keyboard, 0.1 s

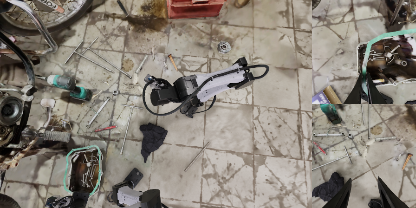R -3 760 227, -47 81 34, 57 -1 82, 54. L -356 799 -260, -43 90 10, 25 1 97, 9. Camera 964, 0 98 21, 100 0 0

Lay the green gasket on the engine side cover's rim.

L> a5 f1 s9 q1 x9
